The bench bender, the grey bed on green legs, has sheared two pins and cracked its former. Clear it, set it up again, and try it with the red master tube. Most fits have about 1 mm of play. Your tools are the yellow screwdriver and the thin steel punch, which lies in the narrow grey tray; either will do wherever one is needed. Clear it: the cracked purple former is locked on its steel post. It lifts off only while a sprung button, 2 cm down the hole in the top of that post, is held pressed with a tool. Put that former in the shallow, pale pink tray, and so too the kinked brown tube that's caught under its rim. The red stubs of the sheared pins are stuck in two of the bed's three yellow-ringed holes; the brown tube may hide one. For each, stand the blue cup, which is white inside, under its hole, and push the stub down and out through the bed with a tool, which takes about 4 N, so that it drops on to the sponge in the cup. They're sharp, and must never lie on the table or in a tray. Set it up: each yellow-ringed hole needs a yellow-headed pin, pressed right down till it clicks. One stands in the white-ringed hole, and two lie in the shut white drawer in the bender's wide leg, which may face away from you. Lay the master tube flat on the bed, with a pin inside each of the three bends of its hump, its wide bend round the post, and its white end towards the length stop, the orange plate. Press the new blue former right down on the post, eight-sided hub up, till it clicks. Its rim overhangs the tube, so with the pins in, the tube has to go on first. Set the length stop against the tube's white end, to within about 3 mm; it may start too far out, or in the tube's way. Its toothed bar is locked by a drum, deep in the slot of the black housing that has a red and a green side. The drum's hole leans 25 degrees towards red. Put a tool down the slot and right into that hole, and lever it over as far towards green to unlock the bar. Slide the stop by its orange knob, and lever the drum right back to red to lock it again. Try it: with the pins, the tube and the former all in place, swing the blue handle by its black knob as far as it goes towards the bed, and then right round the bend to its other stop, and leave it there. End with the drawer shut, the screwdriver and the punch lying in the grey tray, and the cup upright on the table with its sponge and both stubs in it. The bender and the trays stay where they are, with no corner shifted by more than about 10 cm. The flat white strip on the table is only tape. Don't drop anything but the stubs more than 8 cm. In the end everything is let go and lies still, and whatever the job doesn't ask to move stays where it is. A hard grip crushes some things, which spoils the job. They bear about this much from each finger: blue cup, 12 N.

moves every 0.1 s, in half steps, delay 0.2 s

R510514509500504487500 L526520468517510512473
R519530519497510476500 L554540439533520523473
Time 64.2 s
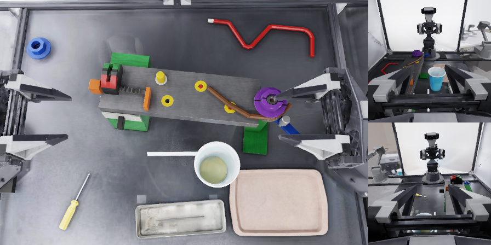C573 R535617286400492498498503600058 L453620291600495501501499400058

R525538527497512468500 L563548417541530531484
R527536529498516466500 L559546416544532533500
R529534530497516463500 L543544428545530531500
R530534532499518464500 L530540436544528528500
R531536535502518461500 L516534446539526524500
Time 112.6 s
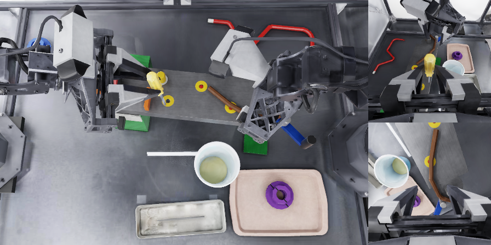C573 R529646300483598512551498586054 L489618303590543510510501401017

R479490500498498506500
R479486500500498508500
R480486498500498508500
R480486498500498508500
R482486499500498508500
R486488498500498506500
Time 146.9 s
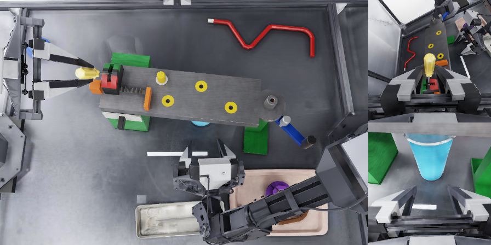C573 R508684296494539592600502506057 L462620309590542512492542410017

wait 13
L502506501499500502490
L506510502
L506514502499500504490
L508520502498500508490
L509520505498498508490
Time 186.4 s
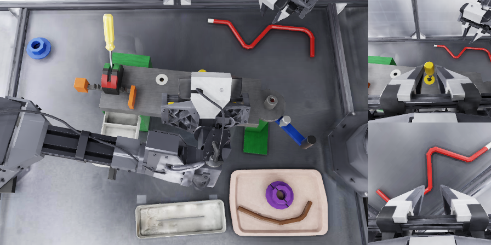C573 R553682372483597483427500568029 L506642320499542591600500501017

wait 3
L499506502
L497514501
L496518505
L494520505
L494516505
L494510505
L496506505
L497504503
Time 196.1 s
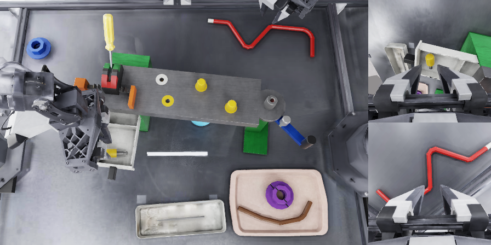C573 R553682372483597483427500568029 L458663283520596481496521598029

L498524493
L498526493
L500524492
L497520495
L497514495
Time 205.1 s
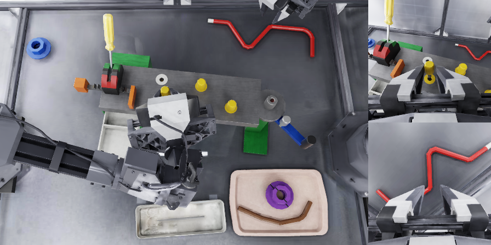C573 R553682372483597483427500568028 L488645312483540590598498519017

hold
L501504498
L503510499501500503500
L502512501
L503518499500502506500
L504524499502500507500
L505524497502500507500
L505528497502500507500
L503528499502500507500
L504526499
L503528499
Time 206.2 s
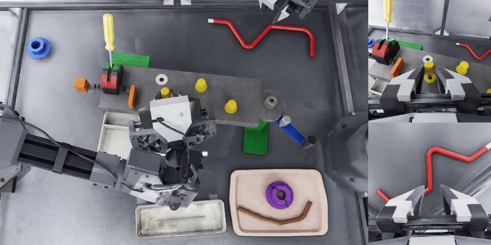C573 R553682372483597483427500568028 L488647312483540590598499519017

L503530499
L503528499
L503530499
L503534499
L501532498
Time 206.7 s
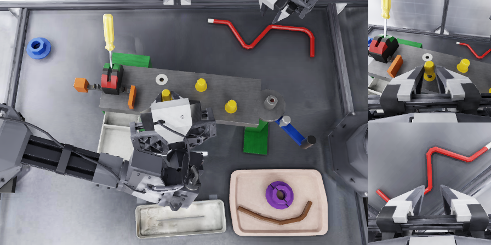C573 R553682372483597483427500568028 L488649312483539590598499519017

L501530498
L501532498
L503530499
L501524498
L500522500
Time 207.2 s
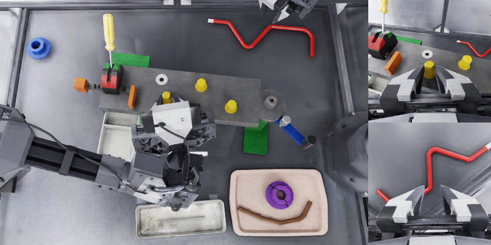C573 R553682372483597483427500568028 L489652312483539590598499519017

L500520500
L500518500
L499516502
L500512500
L501512498
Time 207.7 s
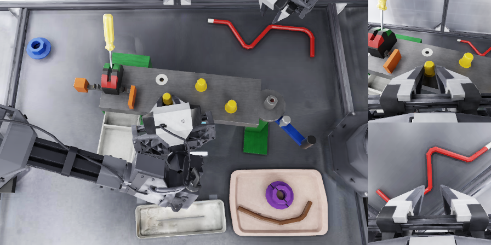C573 R553682372483597483427500568028 L489653312483539590598500519017

L500510500
L500512500
L500512500
R499526491 L501512498497500503514
R495550482501500503500 L501512498497500501512
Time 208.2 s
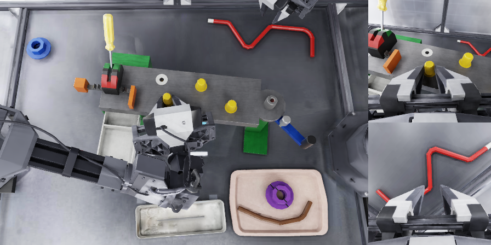C573 R553682372483597483427500568028 L489653312483538591598500519017

R496546480 L500506500497500501507
R495540482 L502490492
R493532483 L504474487
R494530486 L506464479
R495528484 L506460479
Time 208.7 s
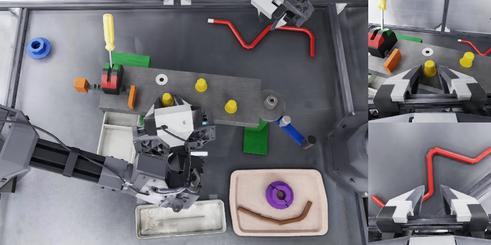C573 R553688371482597485428497569028 L488653311482538590598501519028

R494526486 L506464479
R493518487 L506470481
R495518488 L506476487
R496522486 L505480489
R496522486 L503484490
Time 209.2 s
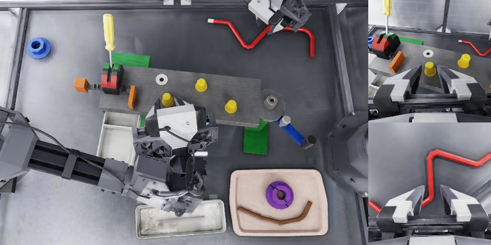C573 R552692370482597485428497569028 L489649309480539590598503520028

R494524486 L505484491
R494526486 L505482491
R495518488 L505484491
R497514489 L504484493
R497508489 L501490498
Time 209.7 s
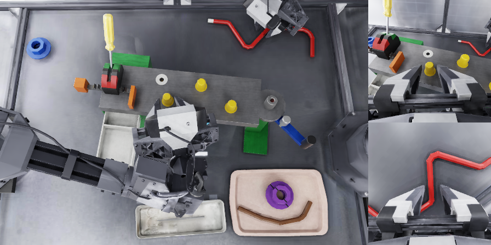C573 R552695370482597485428497569028 L489649309481539590598503520028

R499508489 L500492500
R497508489 L499492502
R497508491 L500492500
R499508491 L500494500
R498504493 L500494500
R501502498 L499494502
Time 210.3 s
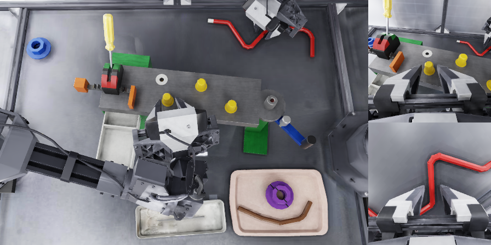C573 R552696369482597484427498568028 L490648308481539590598502519028

hold
hold
hold
hold
R501502498498500499472 L482506476486504498472
R500504500500500500472 L467510452471508497472
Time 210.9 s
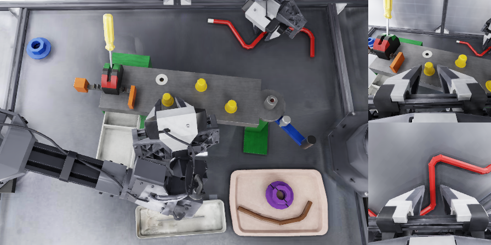C573 R552696368482597483427498568028 L490647308482539590598502519028

R499504502500500500486 L449514428456514499485
R498502499500500500492 L441516413450516499500
R499502502500500500492 L431518404444518499500
R497502501500500500492 L425520397439518500500
R501472498 L422528392437520500500
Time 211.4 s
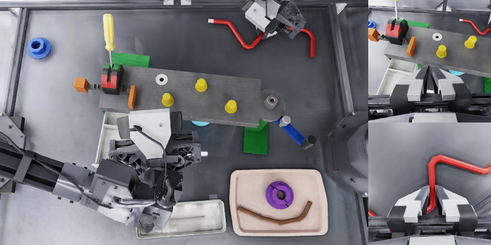C573 R552697368482597483427499568010 L482647296490562578599502511000

R500440500 L422540392439520502500
R500406473484502505492 L427558398443518503500
R496382453473504513492 L431572405445516502500
R495376429457506516492 L445588429455514503500
R495376421449508518492 L455596450465512504500
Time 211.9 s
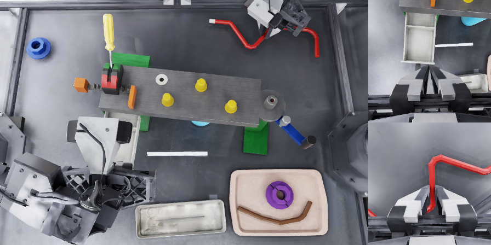C573 R552689363482595475426504568010 L467652275502590543600500496000

R488376417444510520492 L473582500479506506500
R483376413443510522492 L486564540492502506500
R471374416441510522492 L497542572498496508500
R467374417439508521492 L499530584500496506500
R460374421439508521492 L500522588500496506500
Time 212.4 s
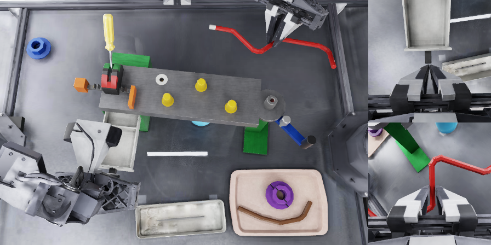C573 R549665344470573439428525565010 L461665271506597524599497488000

R454372425439508521492 L498524587500496506500
R446374425439506521492 L500524588502496507500
R439374425439506523492 L501524586500496506500
R433376427439506523492 L496522566500498506500
R429378432439506523492 L495522544500496506500
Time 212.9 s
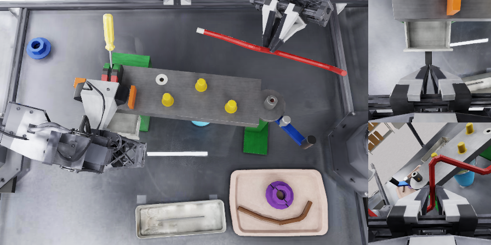C573 R540640328458533415428544553010 L463666289506597523599497488000

R423378439439506523492 L494522525500498508500
R421380442439506521492 L495522524500498506500
R417384451441506522492 L495522517500498506500
R413388456441506522492 L494522513500498506500
R407394463442506520492 L492522506498498506500
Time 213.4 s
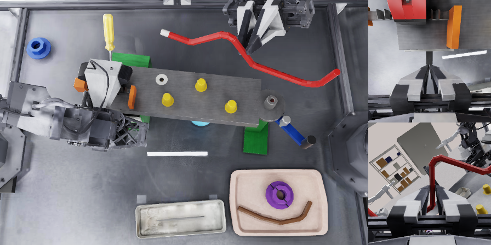C573 R523616316452485414423555533010 L463666297506597524599497489000

R403398470442506518492 L492522506498498506500
R402402478448508520492 L492524506500498508500
R406406479450506518492 L494522505498498506500
R442434491469504513492 L492520504500498506500
R475464499486502506492 L493518502500498506500
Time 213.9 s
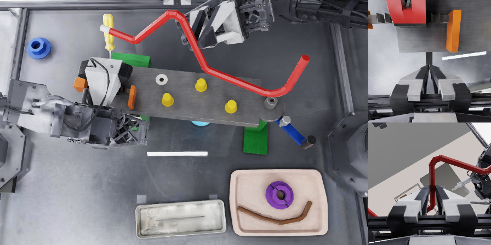C573 R502595309453445431418555512010 L463666298506597523599497489000

R498480508498502506492 L496512505
R503482511 L499508504
R503486509 L498504506
R505486506 L498502506
R505492506 L499502504
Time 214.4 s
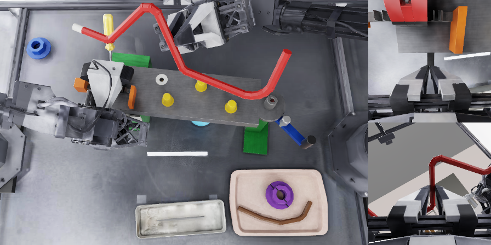C573 R496591307454437437416554507010 L463668298504597523599499489000

R503492503 L498504506
R504492501 L498502506
R502496501 L499500504
R503496499 L499500504
L498502506
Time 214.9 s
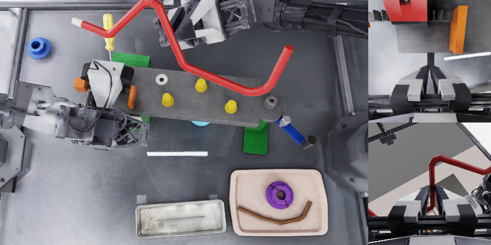C573 R497590308455437437415553508010 L463668298503597523599499489000

L497502503
L499500504
hold
R502496501 L498502506
L498502506
L499468483506502502528
L498434460510506501528
L506396466519516500520
L518368476525526495500
L519356493531530493500
L518354501533530494500
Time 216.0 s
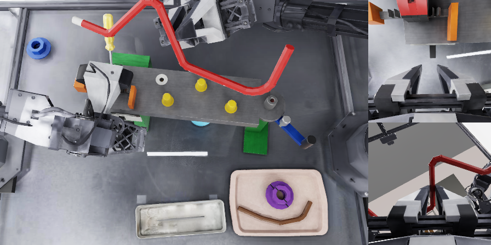C573 R497590308455437437415553508010 L462659296500595532599505485028

L518352501535532494500
L518352501537532495500
L518352503540534493500
L518352503542536494500
L517352507544538495500
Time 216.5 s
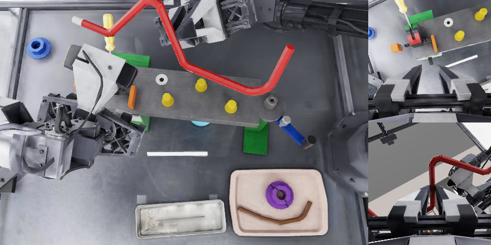C573 R497589308455437437415552508010 L466632299508583556593514466028

L517352507546540493500
L516360509548542494500
L517366507549542492500
L517380507547542491500
L517388507547542491500
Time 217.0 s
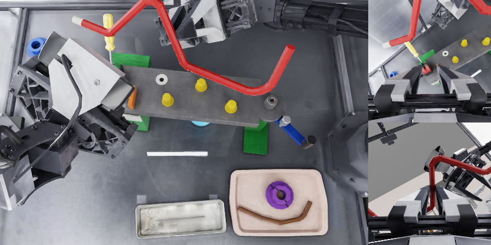C573 R497589308455437437415552508010 L471605303525559577579534448028

L513406506542538492500
L509424505537534495500
L504452495522524496500
L500470492508514494500
L497482489502508494500
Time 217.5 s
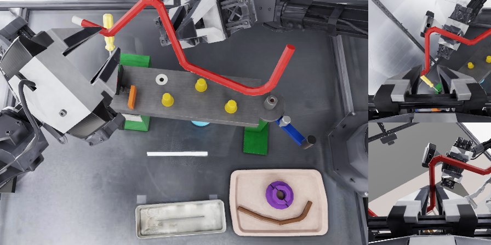C573 R497589308455437437415552508010 L476587306546533582564552443028

L495484488500506494500
L495484488499504496500
L495484488497504495500
L497488489497504495500
L497490495
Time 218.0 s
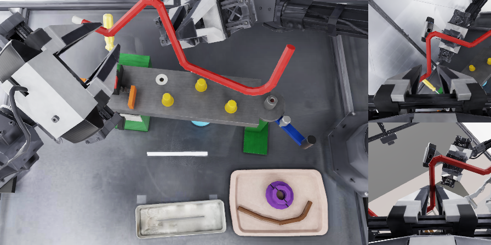C573 R497589308455437437415552508010 L476586306549531582562553443028

L499492496
L501496498
hold
hold
hold
